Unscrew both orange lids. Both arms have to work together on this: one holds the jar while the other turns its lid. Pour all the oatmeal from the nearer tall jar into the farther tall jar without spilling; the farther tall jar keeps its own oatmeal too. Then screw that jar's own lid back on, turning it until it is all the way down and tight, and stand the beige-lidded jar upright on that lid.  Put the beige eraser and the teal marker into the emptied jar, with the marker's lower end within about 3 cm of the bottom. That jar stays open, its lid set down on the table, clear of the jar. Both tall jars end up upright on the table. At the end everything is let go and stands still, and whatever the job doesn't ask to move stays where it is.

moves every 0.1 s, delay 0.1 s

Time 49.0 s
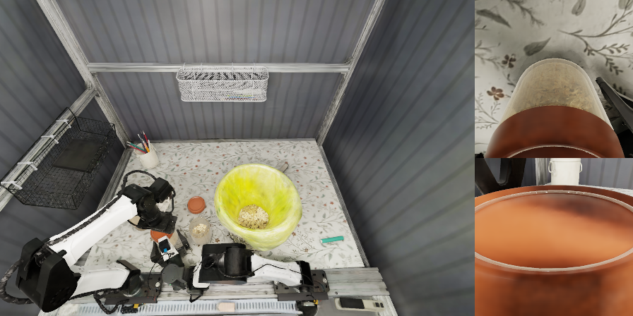C550 R427713318452505588588499548093 L428698319500600500598500481084

R500500500500500500477 L499500498498496501490
R501501500500500500487 L499500499498488501490
R501502500500500500488 L499499499499479501490
R501502500500501500488 L499499500499467500490
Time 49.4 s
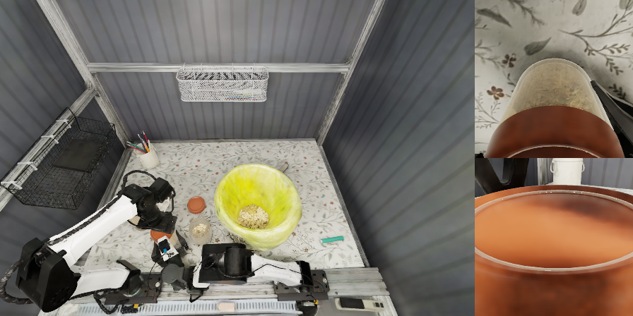C550 R427713318451505587587500549084 L428698319500600500599500484084

R501502500500501499488 L499499500499458500490
R502502501 L499499500499453500490
R502502501 L499499499499449500490
R502502501 L499499499499448500490
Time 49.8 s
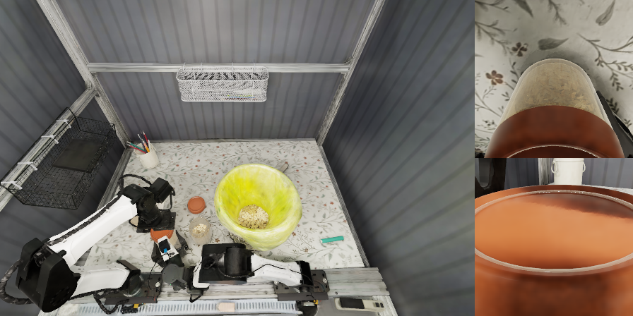C550 R427713318451505587587500549084 L428698319499600500599501516084

R501502501 L499499499499448499490
R501502501 L499499499499449499490
L499499499499449499490
L499499498499452499490
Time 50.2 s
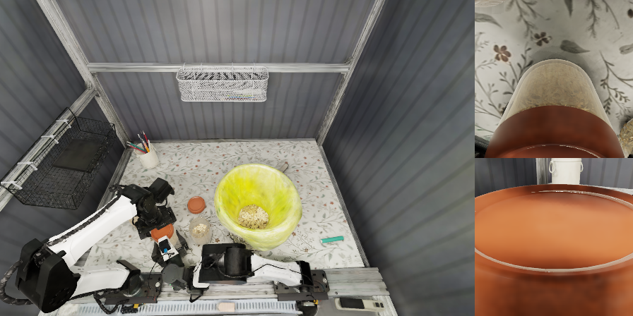C550 R427713318452505588588500548084 L427698319499600500581501558084

L500499498499455499490
L500499498499463499490
L500499499499471499490
L500499499499481499490
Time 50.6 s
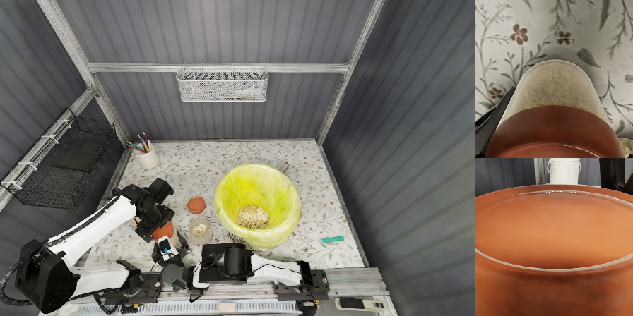C550 R427713319453505588588500547084 L427698319498600500553500585084

L500499499499488499490
L500499499499492499490
L501499499499495499490
L501499500499496499490
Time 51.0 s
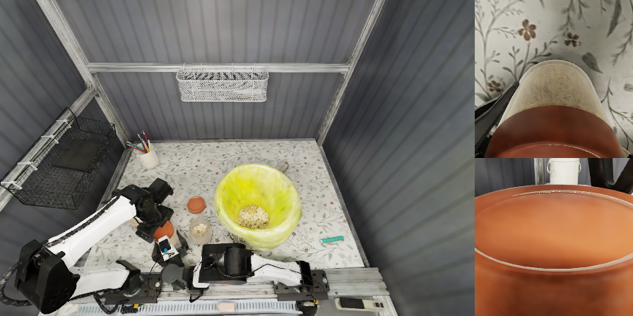C550 R427713319453505588588500547084 L427698319499600500544500590084

hold
hold
hold
hold
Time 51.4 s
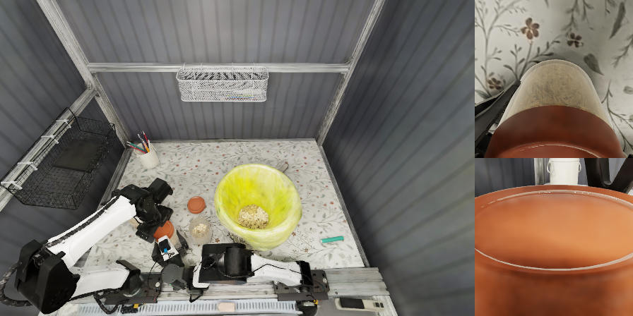C550 R427713319453505588588500547084 L426698319499600500540500592084

hold
L500492498
L499485496498501500490
L500478498
L501475500500501500490
R500499500500499500514 L501482500
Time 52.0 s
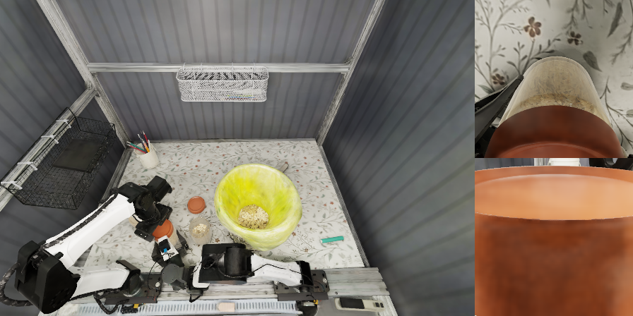C550 R427713319453505588588499547084 L426694319499600499540501592084

R500496500500499500511 L501490500
R500493500500500501509 L498495497
R501487500499500504500 L497497497
R501485500499500506500 L497496497
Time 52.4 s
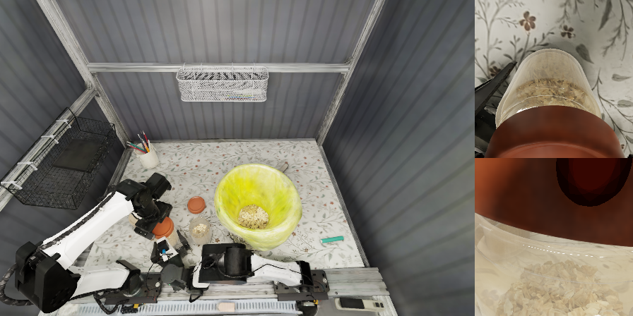C550 R427714318452507588587493548093 L428691320501600500540499592084

R501484500499501508500 L496496497
R501483500499501508500 L497497497
R501483500499501508500 L497498497
R501483501499501508500 L497499497
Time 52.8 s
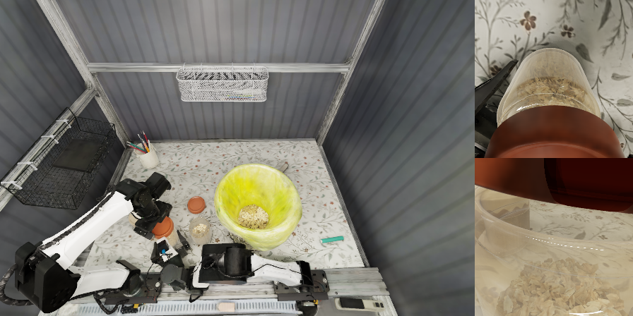C550 R427715318452507588587493548093 L428691320501600500540499592084

R501483501499501508500 L497499497
R501484501499501508500 L497499497
R501484501499501508500 L498500498
R500484501499501508500
